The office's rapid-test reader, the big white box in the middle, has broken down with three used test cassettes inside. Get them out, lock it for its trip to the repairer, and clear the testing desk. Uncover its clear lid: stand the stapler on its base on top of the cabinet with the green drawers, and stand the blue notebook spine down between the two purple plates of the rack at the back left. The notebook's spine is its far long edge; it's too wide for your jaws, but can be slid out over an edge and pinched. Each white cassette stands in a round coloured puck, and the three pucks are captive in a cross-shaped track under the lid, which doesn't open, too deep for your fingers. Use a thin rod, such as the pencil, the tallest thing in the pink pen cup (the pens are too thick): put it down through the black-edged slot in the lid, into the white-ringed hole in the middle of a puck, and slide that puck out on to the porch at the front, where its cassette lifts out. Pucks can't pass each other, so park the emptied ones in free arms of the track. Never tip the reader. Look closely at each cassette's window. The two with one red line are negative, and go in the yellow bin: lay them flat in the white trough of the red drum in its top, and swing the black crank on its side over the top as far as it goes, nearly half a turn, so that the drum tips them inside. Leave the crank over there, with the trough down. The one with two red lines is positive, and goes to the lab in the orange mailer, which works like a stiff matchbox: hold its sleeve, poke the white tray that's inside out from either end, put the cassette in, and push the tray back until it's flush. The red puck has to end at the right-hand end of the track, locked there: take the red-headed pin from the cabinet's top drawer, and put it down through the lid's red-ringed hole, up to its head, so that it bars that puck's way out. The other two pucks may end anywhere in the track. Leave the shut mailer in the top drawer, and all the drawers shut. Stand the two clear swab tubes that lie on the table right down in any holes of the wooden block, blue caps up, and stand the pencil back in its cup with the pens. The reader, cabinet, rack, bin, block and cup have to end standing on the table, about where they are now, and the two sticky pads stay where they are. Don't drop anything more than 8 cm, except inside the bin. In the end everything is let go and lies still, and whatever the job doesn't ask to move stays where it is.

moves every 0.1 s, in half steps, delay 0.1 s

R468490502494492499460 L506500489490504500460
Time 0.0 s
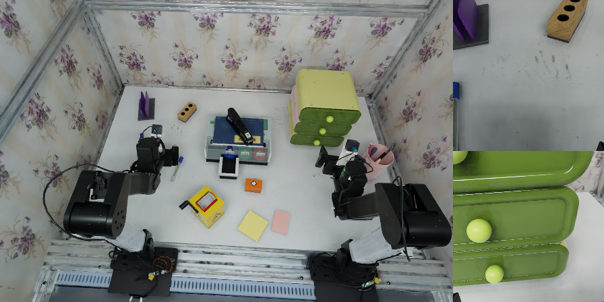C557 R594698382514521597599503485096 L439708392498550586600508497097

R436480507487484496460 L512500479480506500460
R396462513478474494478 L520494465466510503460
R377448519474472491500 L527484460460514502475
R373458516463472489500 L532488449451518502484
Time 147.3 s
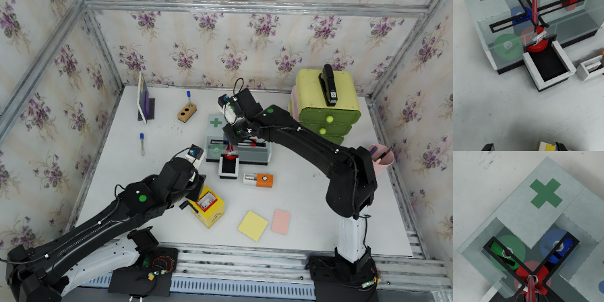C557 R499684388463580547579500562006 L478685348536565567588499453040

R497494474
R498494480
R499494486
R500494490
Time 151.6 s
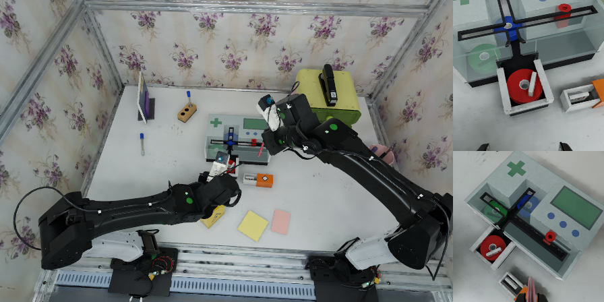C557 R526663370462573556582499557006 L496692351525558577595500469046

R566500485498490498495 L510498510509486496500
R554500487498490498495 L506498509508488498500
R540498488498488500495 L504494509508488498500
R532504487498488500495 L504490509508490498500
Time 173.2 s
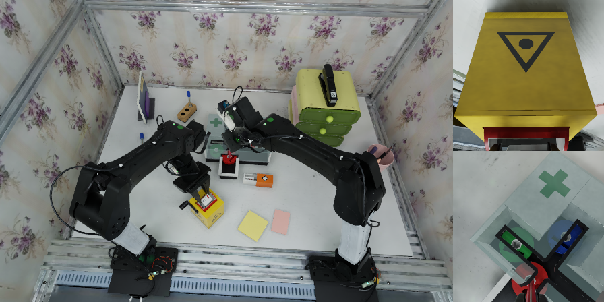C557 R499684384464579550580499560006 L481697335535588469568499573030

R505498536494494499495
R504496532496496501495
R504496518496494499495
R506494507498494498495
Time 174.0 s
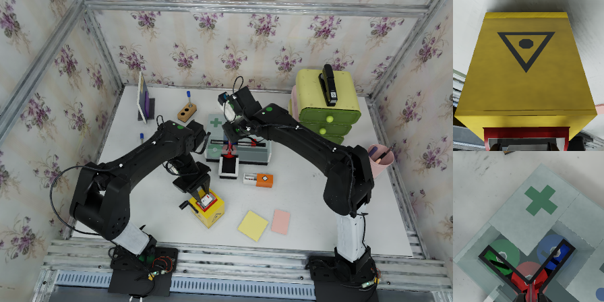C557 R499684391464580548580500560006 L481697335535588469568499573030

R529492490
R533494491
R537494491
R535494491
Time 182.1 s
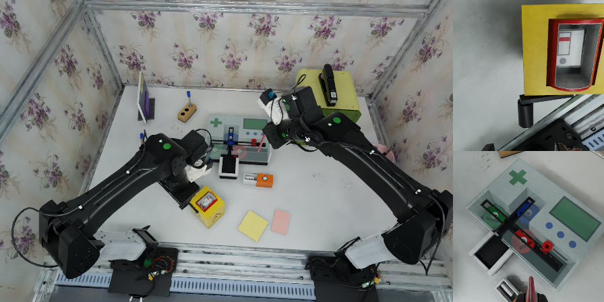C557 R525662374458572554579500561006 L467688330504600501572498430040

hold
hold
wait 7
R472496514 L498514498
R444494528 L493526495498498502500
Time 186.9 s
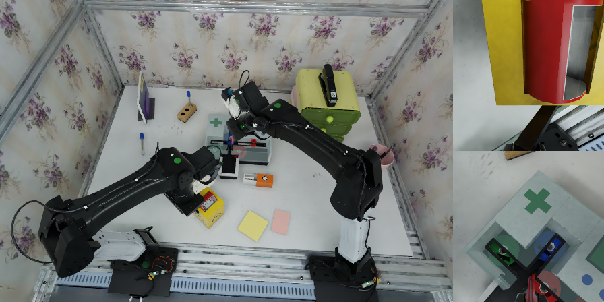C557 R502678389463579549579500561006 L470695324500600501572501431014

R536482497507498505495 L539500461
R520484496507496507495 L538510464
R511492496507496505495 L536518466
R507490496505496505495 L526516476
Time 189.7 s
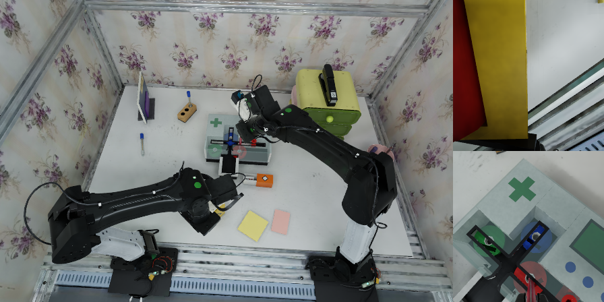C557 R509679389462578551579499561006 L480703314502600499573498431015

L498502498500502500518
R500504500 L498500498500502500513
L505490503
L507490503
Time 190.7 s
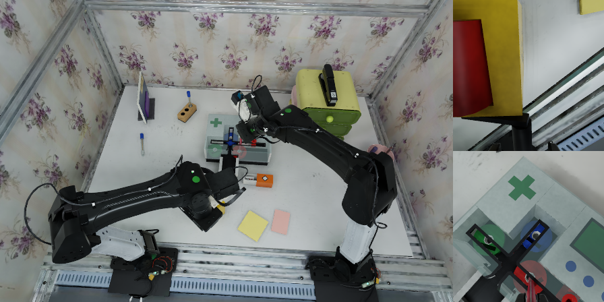C557 R509680389462578550579499561006 L483694315505600501572497431031

R496508503 L450488526499488506500
R497512505 L445490542503482504500
R495516505 L446488548504484501500
R493526507495500497495 L448496547506486501500
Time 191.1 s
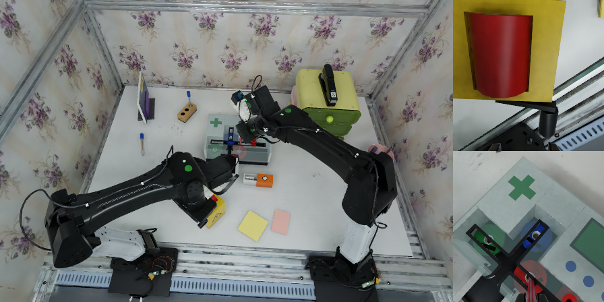C557 R509680389462578550579499561006 L477691320503600501578498437031

R492536510493498495495 L447504551506486501500
R493532507493498497495 L449510551506486501500
R497522507 L450516553506486501500
R517506505 L454516554508486498500
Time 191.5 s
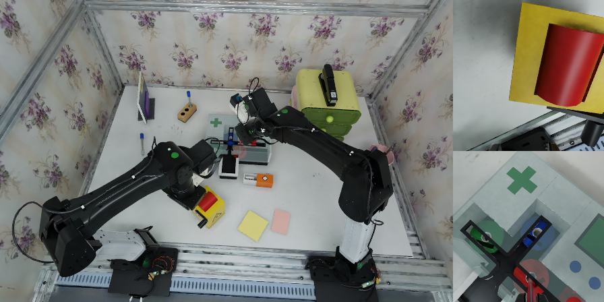C557 R508684389464580548579499561006 L470691328502600503585500447031

R535502501500496500495 L454516556508486498500
R551500498 L456514556508486498500
R560494494 L457516558508486498500
R566494493 L459518557508486500500
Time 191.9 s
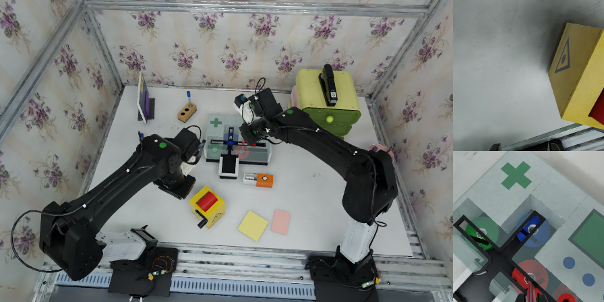C557 R512684389462579547579501562006 L462693337503600506590500457031

R564492491 L457522558506486501500
R565492491 L457522558506486501500
R565492491499498496495 L455522558506486499500
R551496492498500492495 L457520560508486498500
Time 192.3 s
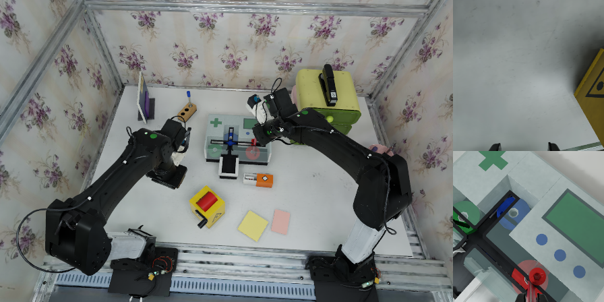C557 R523685389463580547579501561006 L455695345502600509594501466031

R535500491497500486495 L457518560508486498500
R516500491498500480495 L459518561508484498500
R511500492497500476495 L458516564510484498500
R505496497500502478495 L459512568512484498500
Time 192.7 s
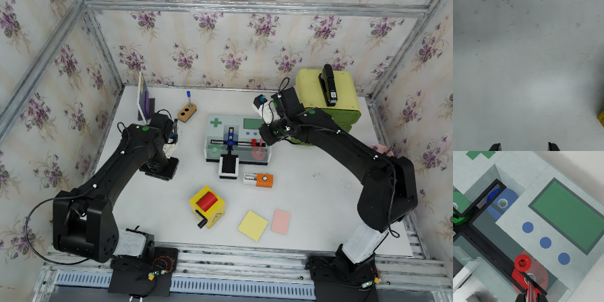C557 R527684388465581547579499561006 L448698353501599510597502476031

R492496500498498482495 L459506571514484497500
R497504505498500492495 L460504573514482497500
R502508508498500500495 L458504574514482497500
R513494502499500506495 L457506572512482498500
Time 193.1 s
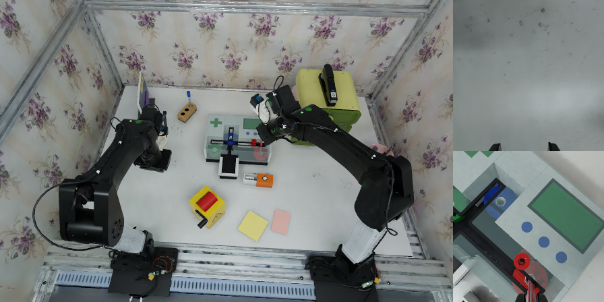C557 R526683388469582547579495561006 L441701362500599513599502486031

R517480494502500510495 L455506570512482498500
R519466492505500515495 L455508570512482498500
R518448488510500518495 L455508570514480497500
R508428490509500514495 L455508570514480497500
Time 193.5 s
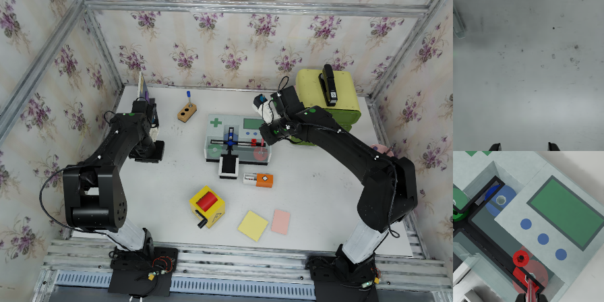C557 R528683388465581547579498561006 L434703371499599516600502496031

R498418492508498509495 L455506570514480497500
R500406490510498508495 L455506568512478498500
R507396482515500511495 L456506564512478498500
R511406482516500511495 L466504552510482498500
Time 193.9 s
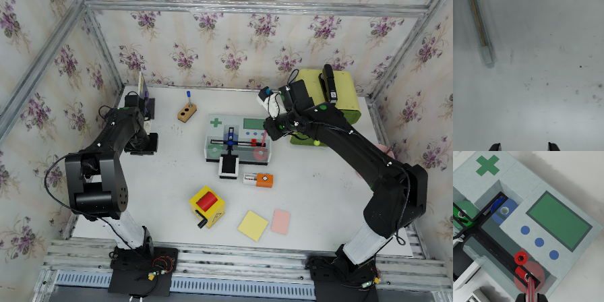C557 R529673387462578550579499561006 L428705380497598519600502505031

R498428462512500510495 L470504545509484496500
R485454448506500507495 L473502540509486496500
R485478456 L478502531507488496500
R482496451 L477502529508488498500
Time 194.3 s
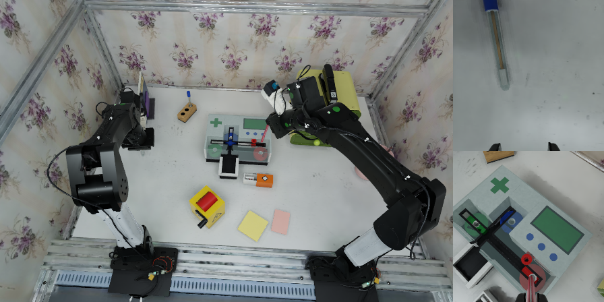C557 R528663382457572555578499562006 L424706386497598521599501511031

R491502455 L479502529506488499500
R493502455 L480502531506488499500
R497492466 L481502526506490499500
R503490483 L480502524505490497500
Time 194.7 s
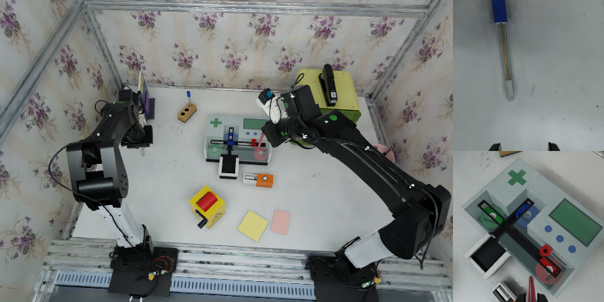C557 R524664376457572554577500563006 L423706388496597522599501515031

R509494492 L479502527507490496500
R509498494 L477502529508488498500
R507498493 L482502524506490499500
R507496493 L482502524506490499500
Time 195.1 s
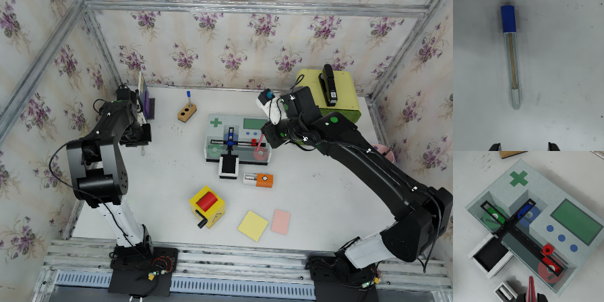C557 R524663375457572554578500562006 L421706390496597523598500517031

R507496493 L480502524505490497500
R503496493 L479504527505490497500
R501498496 L478504525506490499500
L484502522506492499500
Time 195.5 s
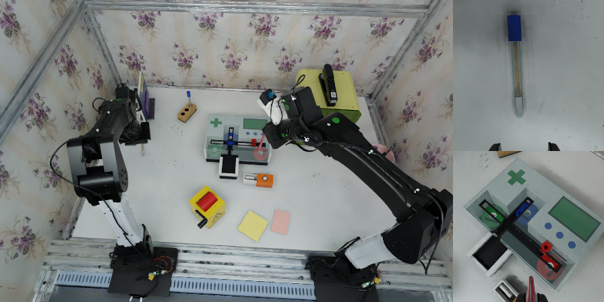C557 R525662374458572555579500561006 L419707392495597523598500520031

L487500517506494499500
L487500515506494499500
L489500515506494499500
L488500513504494499500
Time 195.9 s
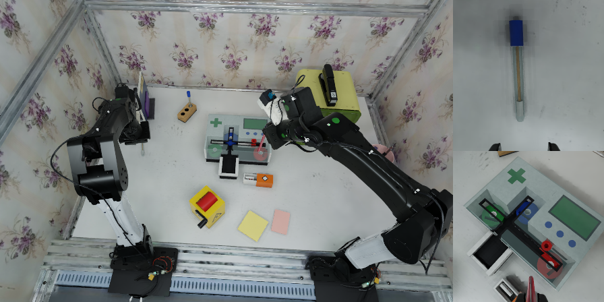C557 R525663374458573555579500561006 L419707393495597524598500521031

L488500513504494497500
L490500510504496497500
L495500507
hold
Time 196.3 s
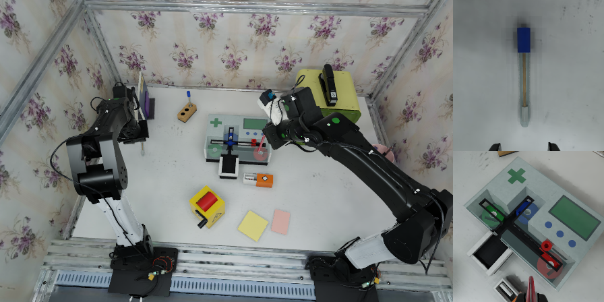C557 R525663374458573555579500561006 L417707394495597525597499523031

hold
hold
hold
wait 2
R529496502498506500495 L500514508489490496500
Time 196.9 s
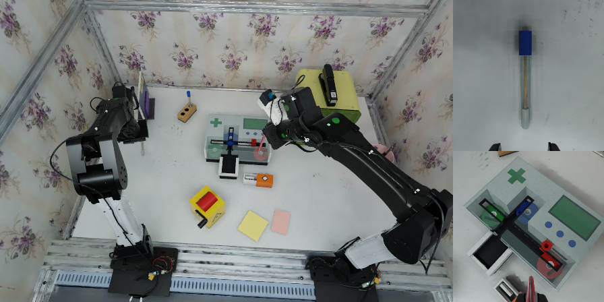C557 R525663374458573555579500561006 L417707395495597526597499523031

R558492505498514500495 L497526515480482492500
R594486501496522499495 L495534517471474488500
R620482498494528499495 L495540507464470485500
R633484493490532500495 L497536496460468484500
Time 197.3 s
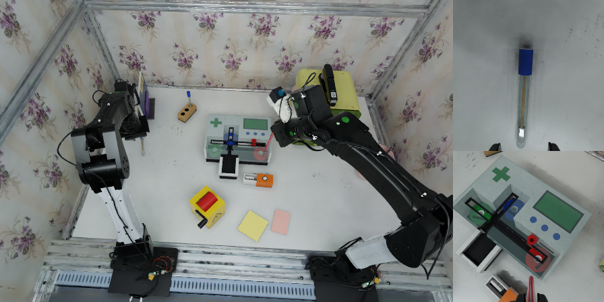C557 R534661375463573558584500554006 L416711401497598519595497531031

R637490491487532498495 L494536493458466482500
R638496488485532497495 L495536487456464482500
R636494487485530499495 L496536482454464483500
R634486485485528499495 L502532469463474487500
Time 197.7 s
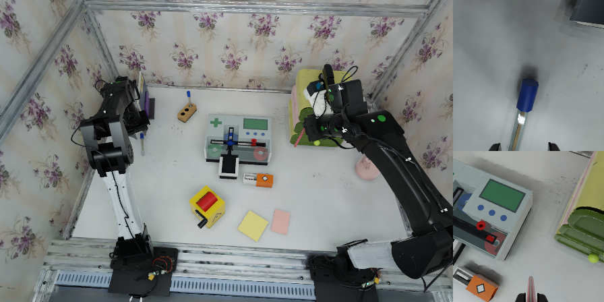C557 R558658376477575562594501535006 L414716407502600505589496546031

R630476486490528500495 L506528460471484489500
R628470486492526500495 L507524456478492494500
R626476487492526500495 L505524466485496495500
R626484489490526500495 L502532469485498497500
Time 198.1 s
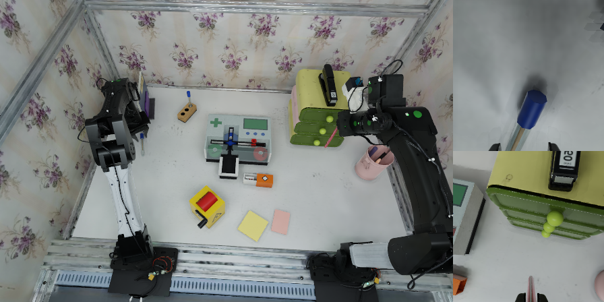C557 R582654376490578562599501514006 L414720407506600497585497553031

R625494493488524500495 L503538473487498498500
R624510497486524501495 L499532476489498498500
R622516498486524501495 L500524478489498498500
R604518497488520502495 L498516482492498500500
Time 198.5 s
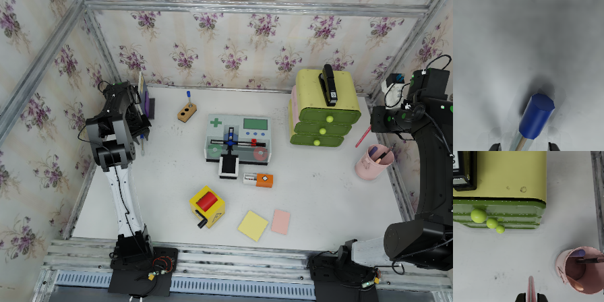C557 R605652375503580560600501494006 L415723405507600495584497554031

R588514501490516502495 L498514482492500500500
R574514501493512504495 L498512480492500500500
R568514503495512503495 L500512478489500498500
R558514503495510503495 L500512480492500500500
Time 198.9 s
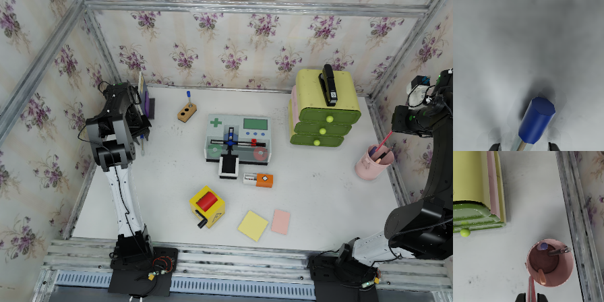C557 R621654374511583555598500480006 L415724405507600494584497554031

R548512505496506503495 L499508484494500499500
R527508505 L500504488
R513506505 L500500492
R503502505 L500500492
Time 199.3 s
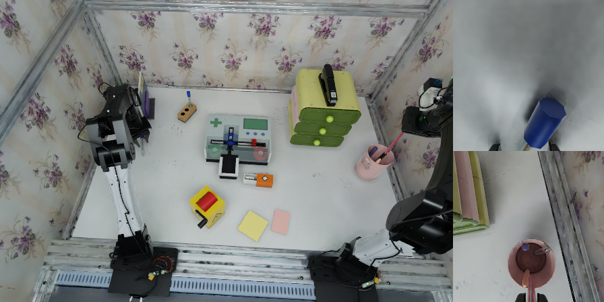C557 R628656374514584553597500475006 L415725404507599493584498554031

R501502506 L500500492
R502502508 L500500492
R502502508 L500500492
R501502506 L500500492
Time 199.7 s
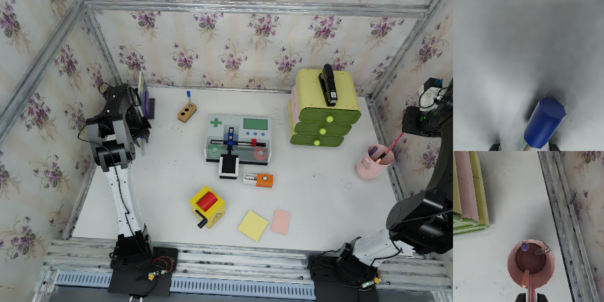C557 R628656374513584553597500475006 L415725404507599493584498554031

L500500492
L500500492
L500500492
L500500492
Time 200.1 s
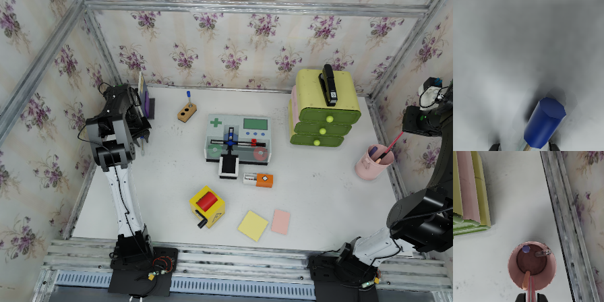C557 R629656375512584554597501477006 L415725404507599493584498554031

L500500492
L501500494
L501500494
L501500494
L501500494
L501500494498500498469
L501500496498500498469
L502500502500500500487
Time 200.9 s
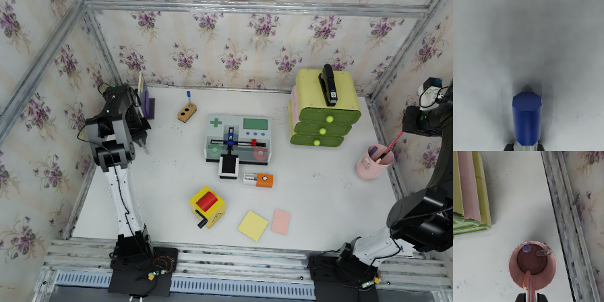C557 R628656374512584553597501477006 L414725403507599491584499554012

L501500506500500500491
L501500506500500500491
L501500506500500500491
R503506504505502497495 L502472502509504502491
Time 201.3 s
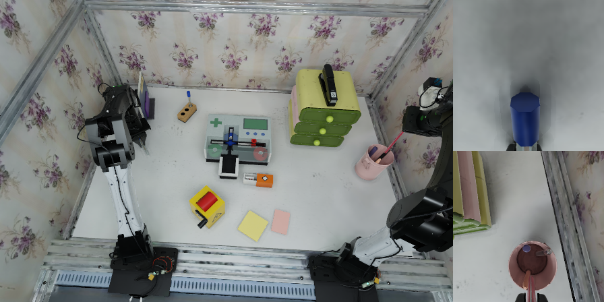C557 R628656374512584553597501477006 L415725402508599490584499555010

R506512509511502496495 L502442498515508505491
R506516511515502495495 L503418493522510506491
R506534509517500494495 L503406495532514508491
R504544509517500493495 L503400504543516510491
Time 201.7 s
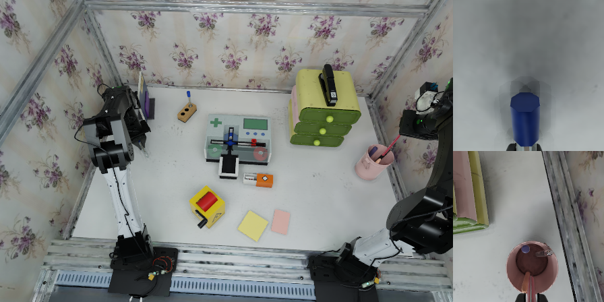C557 R629661375512584553597501476006 L416722397508599488585499553010

R504556509515500495495 L502406510549518510491
R505560515513500493495 L506420529553520512491
R506562517515500493495 L513432542555522511491
R506558517515500493495 L517440552555522511491
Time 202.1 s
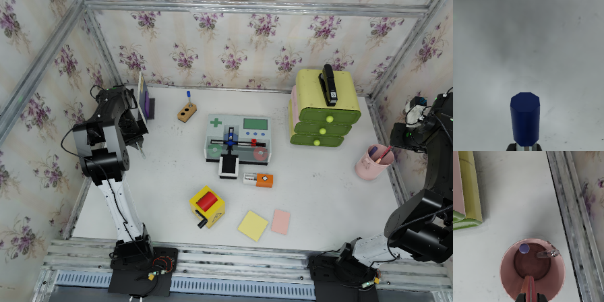C557 R629675374512584553597502476006 L417713392505600500588495547010

R505558515517500493495 L523442565558522513491
R507556517517500493495 L532442577560522512491
R507558515517500493495 L535442585560522512491
R506528517515500493495 L542442596564524514491
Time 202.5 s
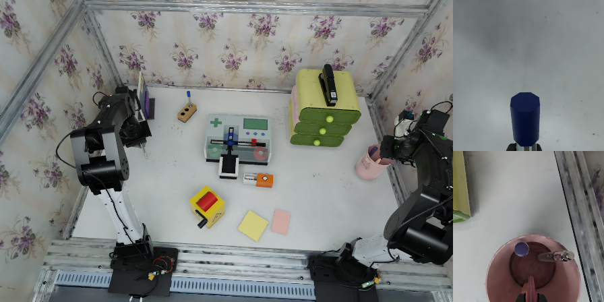C557 R628689374512584554597502476006 L421711393503599513592492538010

R507502517515500493495 L550440604570524512491
R505488515513500493495 L557434611574526514491
R502494508509500496495 L560428616578526513491
R498498502506500499495 L559420621582528514491
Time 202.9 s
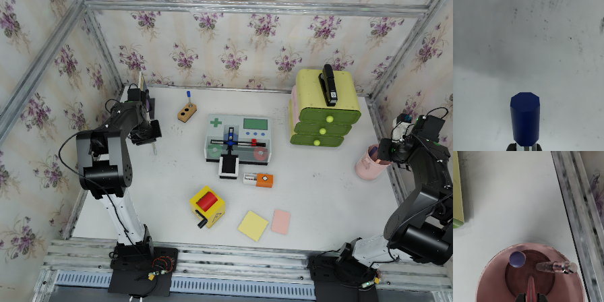C557 R630691376514581557597500476006 L430712399503595530596489525010

L559414621584526514491
R496496501 L556408623584526514491
R498492500 L538406607571518510491
R498492502 L536400609573518510491
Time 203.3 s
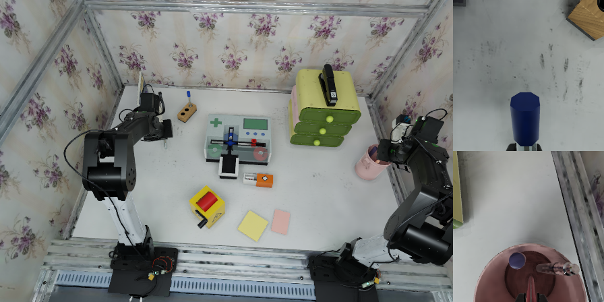C557 R630692376514580558597500476006 L439712409505586550599489509010

R498494500 L522408589561512508491
L526416589561516508491
L528420588559518509491
L530426588558518507491
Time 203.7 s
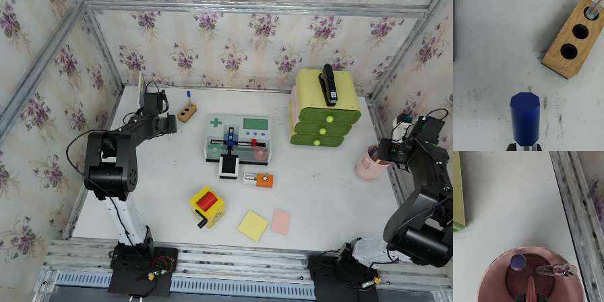C557 R629691376514579559597500476006 L442708417506576564600491501010

L527436574550514506491
L524438567546512505491
L521436563544512503491
L519434564544512503491
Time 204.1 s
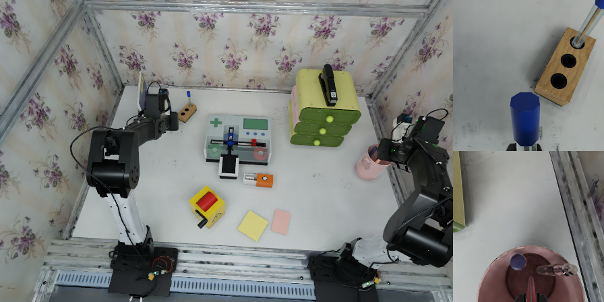C557 R629691376514579559597501476006 L443707423507569572600495495010

L518436560541512502491
L518436558541512502491
L517434556541512502491
L517432556541512502491
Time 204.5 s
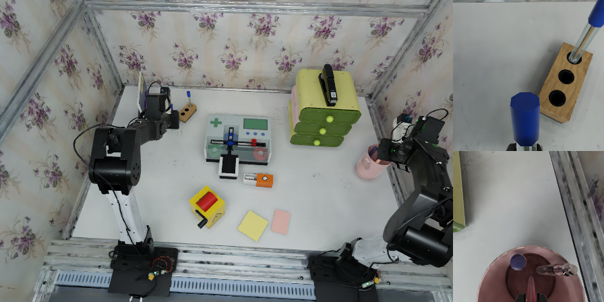C557 R629691376514579559597501476006 L444707426508564577600497492010

L519434551537512501491
L517434545535510501491
L516432540533508500491
L514430538533506500491
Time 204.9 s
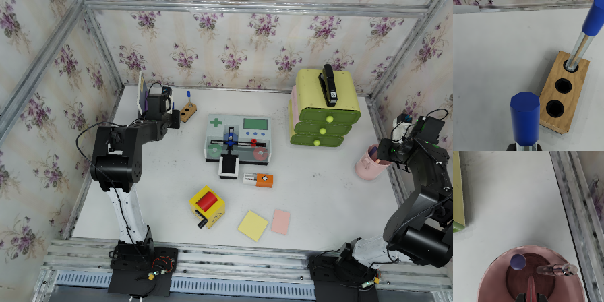C557 R629691376514579559597501476006 L445707428510561579599498489010

L513430536530506498491
L513432534528506498491
L511438533526504499491
L508442529524504499491
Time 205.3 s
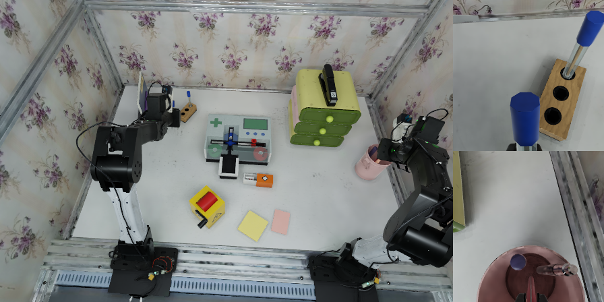C557 R629691376514579559597501476006 L445706430511558581599498487010

L505450525520502500491
L504460518516502499491
L502474510510500500491
L503484504
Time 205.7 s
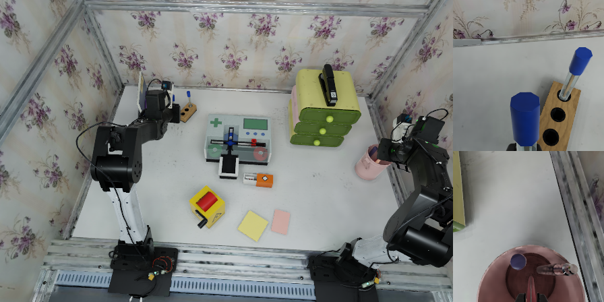C557 R629691376514579559597501476006 L446700433512551585599499486010

L500490500
L502494498
L500494498
L500494498
L500494498
L498494498
L498496498
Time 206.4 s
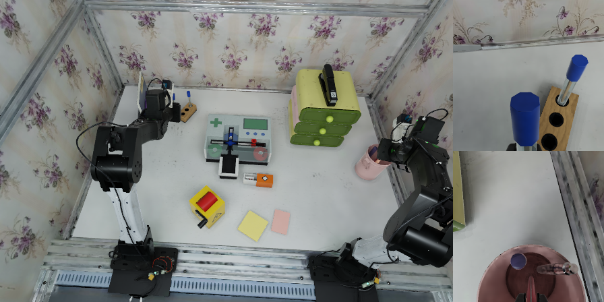C557 R629691376514580559597501476006 L446699433513550586599499486010

hold
hold
L498504498
L498504498
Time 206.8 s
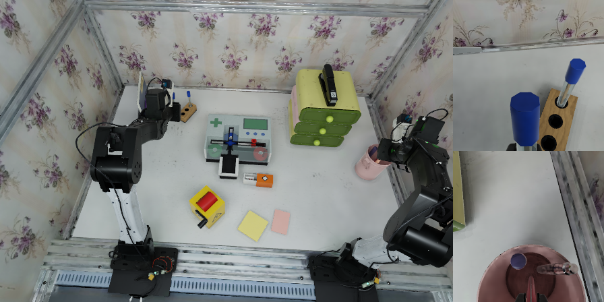C557 R629691376514580559597501476006 L446699433513549586599499486010

L500504498
R500500500500500498537 L500504498
R500500502500500498537 L500504498
R502500500500500500525 L500504498
hold
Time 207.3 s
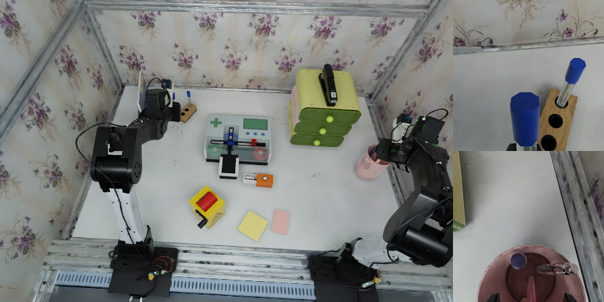C557 R629691376514580559597501476041 L446699433513549586599499486010

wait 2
R495480487 L511492504516500497491
R492460471 L524482509532500496491
R478436462502498498500 L531474512545500493491
R467420460505496497500 L532466518553498491491
